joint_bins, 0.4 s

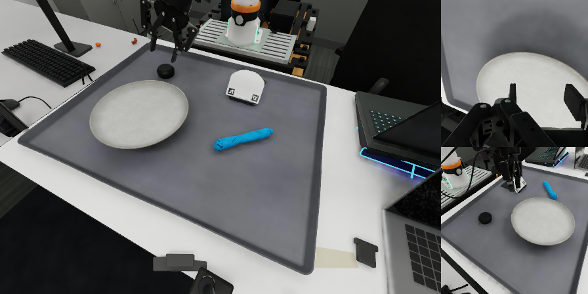R joints 104 16 -103 -146 -9 163 -2, 535 -37 162, 33 -29 -90, -15 92 -35, 57. Camera 900 302 416, -51 -23 -83, -43 90 2

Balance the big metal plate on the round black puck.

94 171 185 159 126 105 147 126
